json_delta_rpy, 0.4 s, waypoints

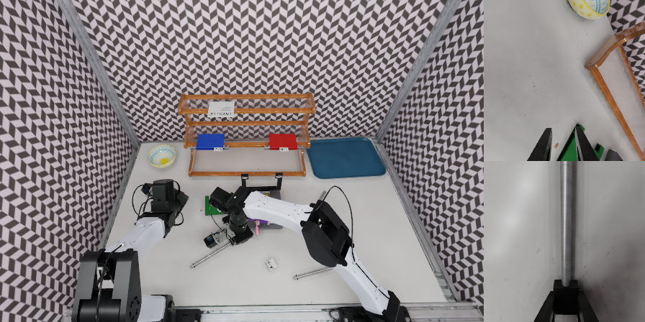R 246 105 15, -9 13 -99, 86 51 -1, 21. L 375 308 86, 72 3 -69, 59 -55 59, 25. Camera -104 64 875, 64 1 -77, -1 -100 -2

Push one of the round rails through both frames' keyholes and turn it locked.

{"right": {"position": {"x": -6.5, "y": 5.5, "z": 42.7}, "rotation": {"roll": -0.9, "pitch": -0.3, "yaw": -7.3}, "grip": 0.00}, "left": {"position": {"x": -0.1, "y": 0.2, "z": -0.1}}}
